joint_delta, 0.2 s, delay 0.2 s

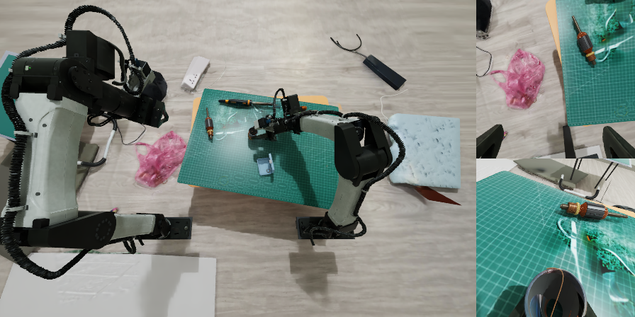R joints 17 124 75 -16 -62 -74, 378 -41 337, -6 90 -43, 97 16 19, 36. L joints -2 90 105 -84 5 14, 329 281 564, 36 -11 -93, -30 -96 0, 94. Camera 39 23 998, 32 0 -95, 0 -100 0

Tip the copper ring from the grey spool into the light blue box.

R496527508521478489495 L500500500500500500501
